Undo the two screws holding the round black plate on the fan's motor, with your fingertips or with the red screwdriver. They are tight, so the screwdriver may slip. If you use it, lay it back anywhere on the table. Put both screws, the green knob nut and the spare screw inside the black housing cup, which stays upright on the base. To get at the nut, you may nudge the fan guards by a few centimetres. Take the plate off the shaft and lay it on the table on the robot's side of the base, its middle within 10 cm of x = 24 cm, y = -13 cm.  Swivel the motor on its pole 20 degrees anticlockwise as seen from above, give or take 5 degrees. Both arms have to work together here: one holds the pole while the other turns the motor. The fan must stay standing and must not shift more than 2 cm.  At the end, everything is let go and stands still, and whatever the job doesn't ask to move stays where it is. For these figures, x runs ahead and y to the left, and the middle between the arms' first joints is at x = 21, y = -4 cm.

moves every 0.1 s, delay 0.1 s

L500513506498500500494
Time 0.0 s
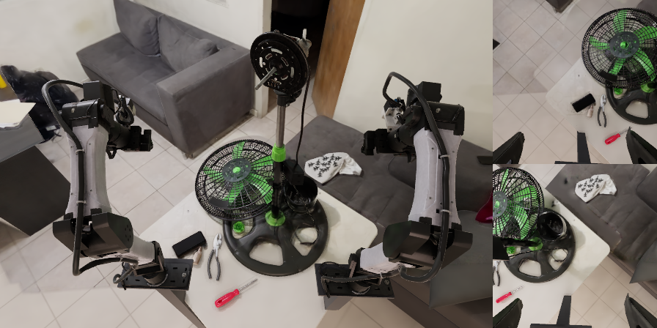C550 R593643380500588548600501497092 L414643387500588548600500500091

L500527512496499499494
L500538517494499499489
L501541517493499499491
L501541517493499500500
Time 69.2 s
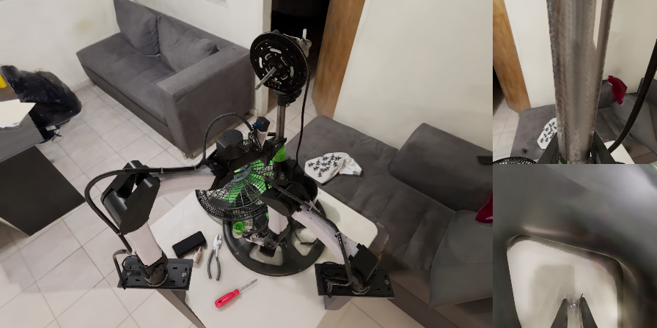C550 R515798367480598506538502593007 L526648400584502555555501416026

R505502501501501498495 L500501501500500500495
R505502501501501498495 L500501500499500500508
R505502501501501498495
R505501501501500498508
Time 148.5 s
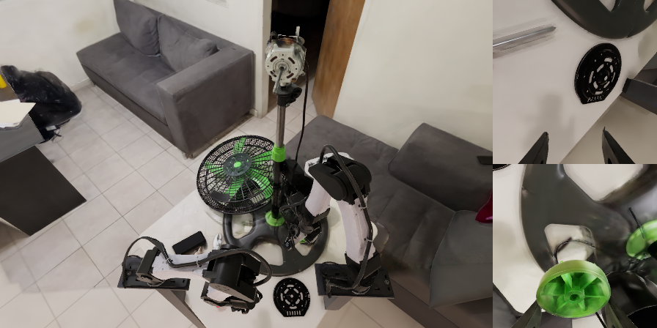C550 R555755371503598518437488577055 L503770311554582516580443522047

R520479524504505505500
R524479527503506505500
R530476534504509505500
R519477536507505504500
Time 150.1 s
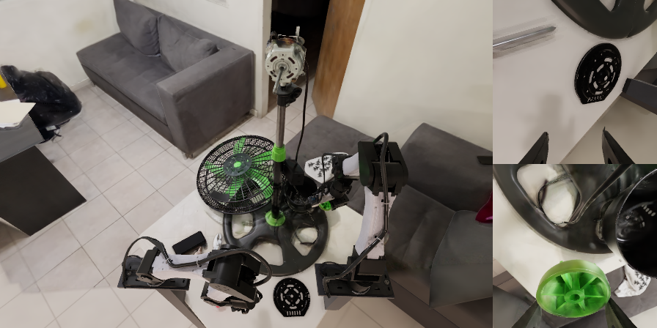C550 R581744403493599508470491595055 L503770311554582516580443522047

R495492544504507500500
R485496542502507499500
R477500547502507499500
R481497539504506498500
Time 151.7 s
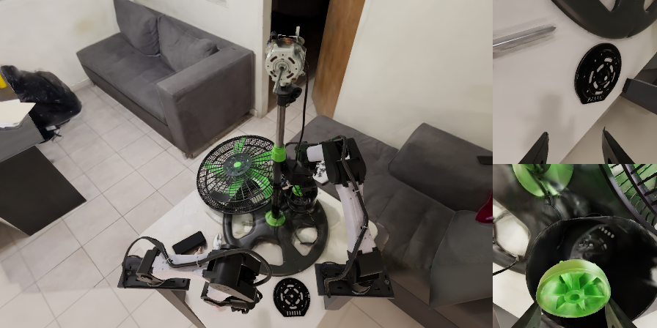C550 R557753421500600505482495598055 L503770311554582516580443522047

R493492519506502496500
R493493519506502497500
R495492519506502497500
R498491517505502497500
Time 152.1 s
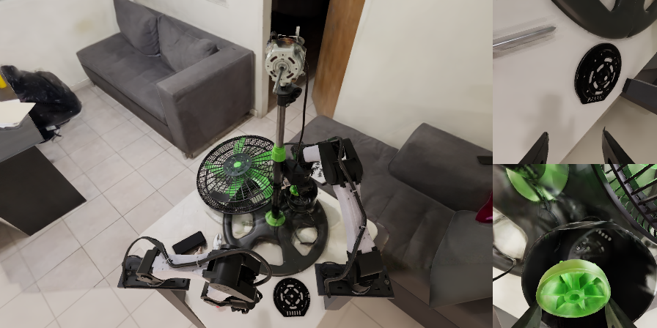C550 R555754422502600505482495598055 L503770311554582516580443522047

R500490517505501498500
R501490517505501498500
R500490517506501498500
R500490517506501498500
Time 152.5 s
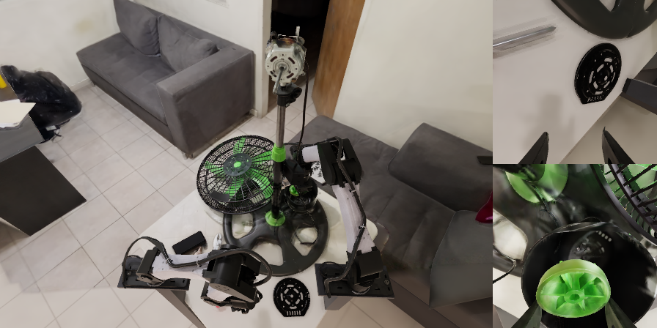C550 R555754423503600506483495598055 L503770311554582516580443522047

R501492514504501498500
R500493509503500499500
R500496506
hold
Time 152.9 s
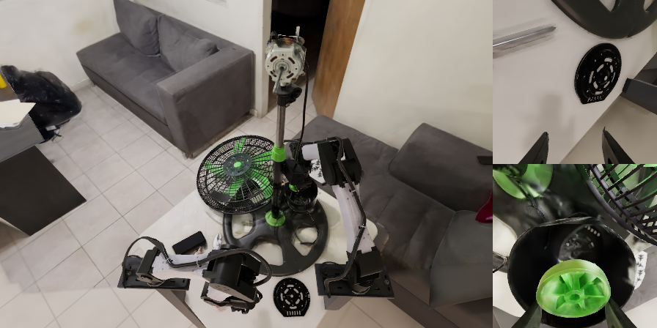C550 R555752426504600509483491598055 L503770311554582516580443522047

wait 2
R500510500500499501500
R500521501500498502500
R502534501500496502500
R504542498499495502500
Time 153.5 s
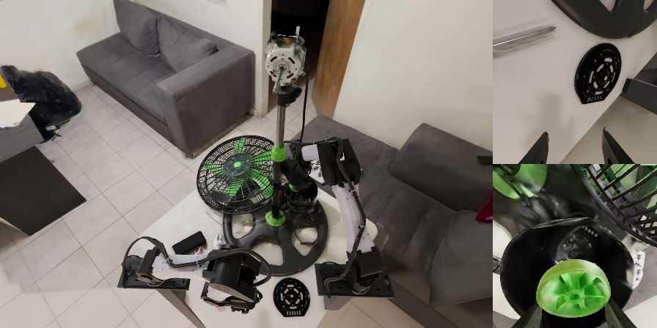C550 R555756427503599511483489598055 L503770311554582516580443522047

R504530497498496502500
R504525498498496502500
R503521503500496503500
R503523505501496503500
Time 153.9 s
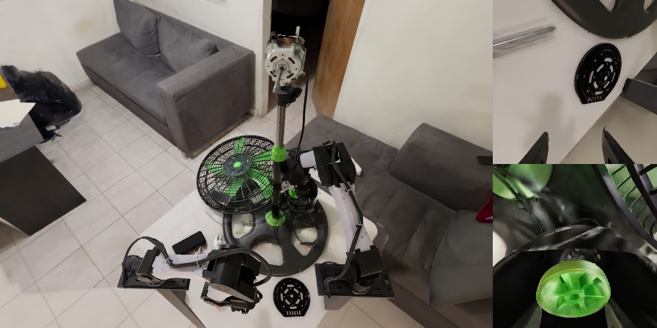C550 R555766426503599510479490597055 L503770311554582516580443522047

R503517502500497503500
R503514502499497503500
R502512504500498503500
R502512505501498503500
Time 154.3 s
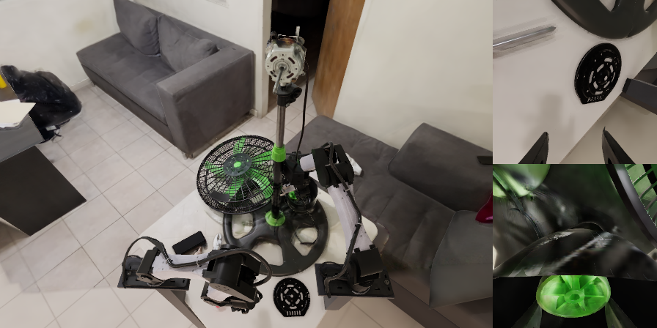C550 R555772427503599511477490597055 L503770311554582516580443522047

R503513502500498503500
R503512502500498503500
R502511503500498503500
R502510503500498503500
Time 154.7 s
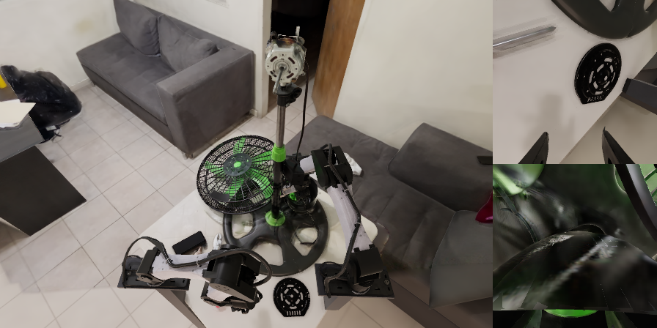C550 R556775427503599510476490597055 L503770311554582516580443522047

R502509503500498503500
R502506502500498503500
R501504502500499503500
R501503503500499503500
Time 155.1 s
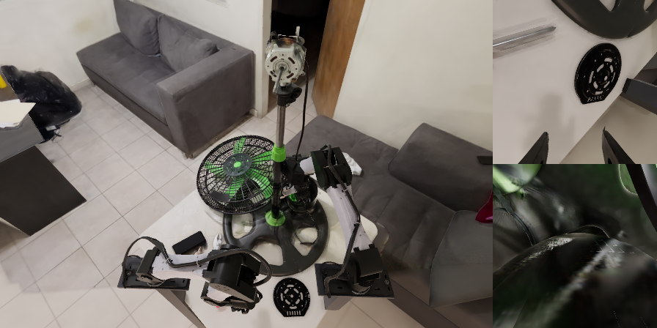C550 R556776427502599510476490596055 L503770311554582516580443522047

R501502503500499503500
R501503502500499503500
R501503501500499503500
R501503501
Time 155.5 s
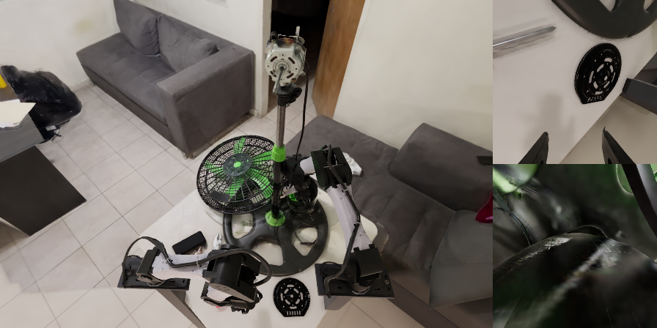C550 R556777427501599511475490596055 L503770311554582516580443522047

hold
hold
hold
hold
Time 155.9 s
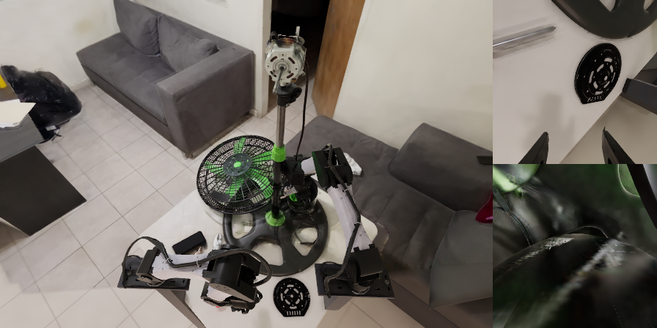C550 R556777427499599510475490596055 L503770311554582516580443522047

hold
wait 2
R500500500500500500514
R501500500500500500509
R501499500
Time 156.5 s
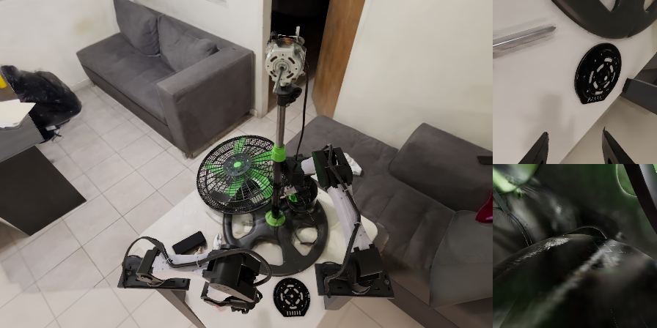C550 R556777427499599511475489596065 L503770311554582516580443522047

hold
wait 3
R499490498500501500500
R498480498499502499500
R496465496499504499500
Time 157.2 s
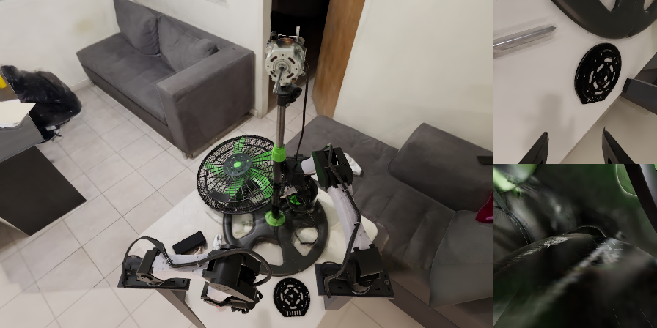C550 R557777426500600509475492596065 L503770311554582516580443522047

R495449498501505499500
R495434504503506499500
R495428507504507498500
R510432504504506498500
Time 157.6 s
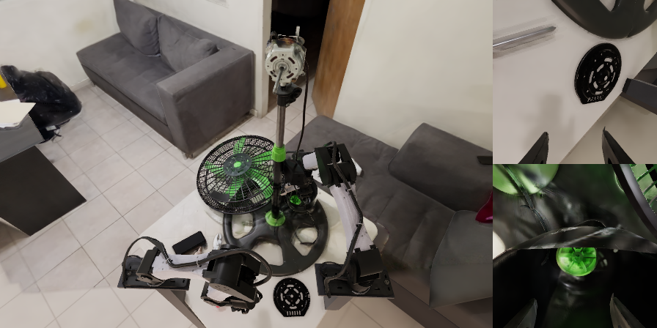C550 R556761426500600508479493598065 L503770311554582516580443522047

R525438499503505498500
R542444497502503497500
R554447498502502498500
R539461499502500498500
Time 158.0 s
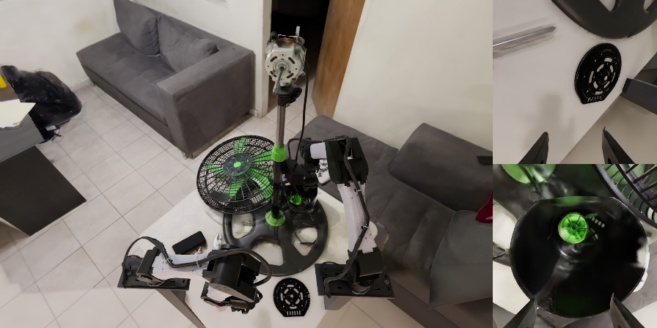C550 R569746426501600508485492599065 L503770311554582516580443522047

R518475499502498498500
R502485497501497498500
R496489494500497498500
R496489495
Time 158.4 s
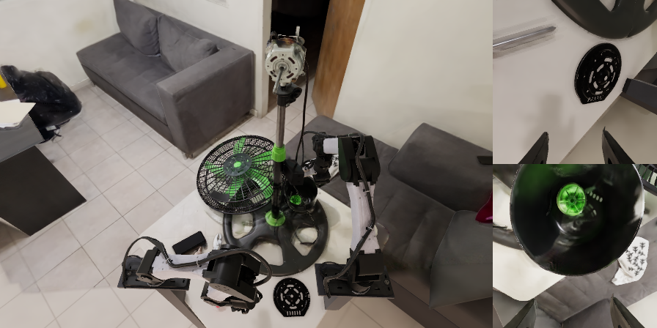C550 R573744427501600509485491598065 L503770311554582516580443522047

R497489495
R498489498
R500490501
R501494501
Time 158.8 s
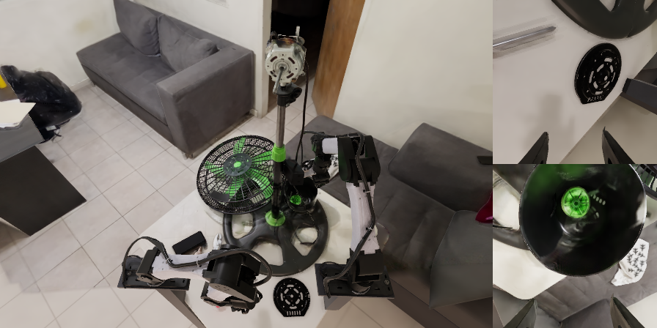C550 R572741426502599510483491598065 L503770311554582516580443522047

hold
R500501498
hold
hold
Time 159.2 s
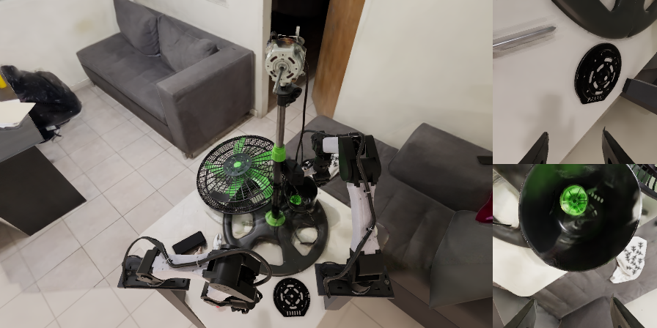C550 R572741426503599510483491598065 L503770311554582516580443522047

hold
hold
hold
hold
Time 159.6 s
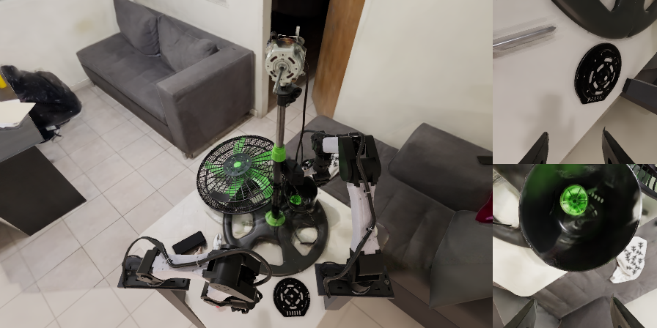C550 R572741426503599510483491598065 L503770311554582516580443522047

hold
hold
hold
hold
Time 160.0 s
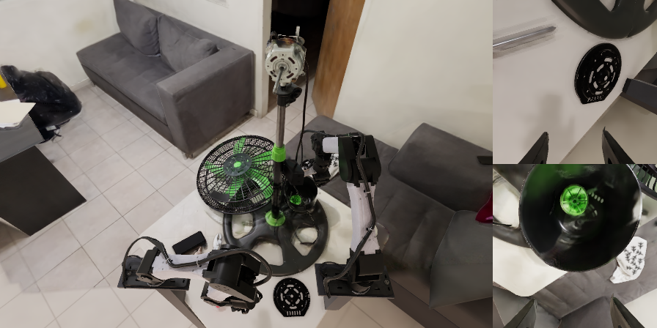C550 R572741426503600510483491598065 L503770311554582516580443522047

hold
hold
hold
hold
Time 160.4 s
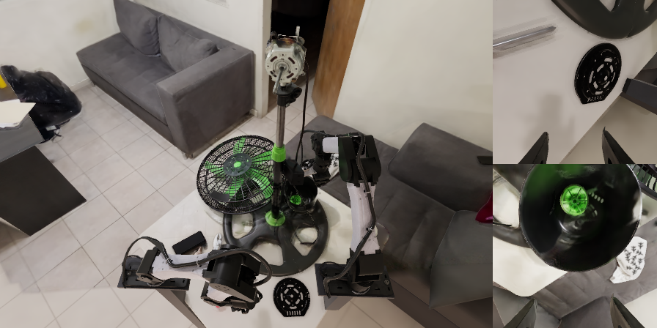C550 R572741426503600510483491598065 L503770311554582516580443522047

done
